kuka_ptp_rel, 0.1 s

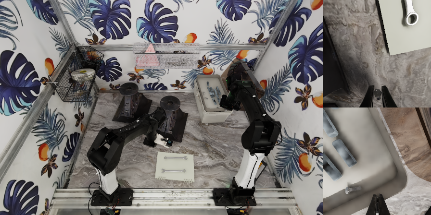R joints 0 116 115 -74 8 23, 442 -328 175, 24 -13 -96, -42 -91 2, 4. L joints -35 103 71 -55 2 74, 269 108 57, 4 -5 -100, -94 33 -5, 10. Camera -131 64 893, 63 0 -78, 0 -100 1

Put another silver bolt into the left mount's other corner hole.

R: PTP_REL {A1 3.75, A2 -3.07, A3 -5.14, A4 1.60, A5 0.25, A6 0.64}
R: GRIP(0.0)
L: PTP_REL {A1 2.94, A2 -3.57, A3 -3.90, A4 3.26, A5 3.78, A6 -2.51}
L: GRIP(0.0)
